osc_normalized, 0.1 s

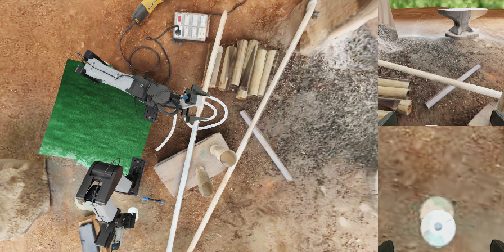R 20 -467 130, 10 -58 -81, -97 -25 6, 91. L 286 210 405, 99 8 -14, 8 -100 -1, 92. Camera 244 98 957, -1 5 -100, 97 24 0

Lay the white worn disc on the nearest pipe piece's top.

[-0.004, 0.009, -0.081, 0.014, -0.004, 0.000, -0.86, 0.000, 0.000, 0.000, 0.000, 0.000, 0.000, -1.00]
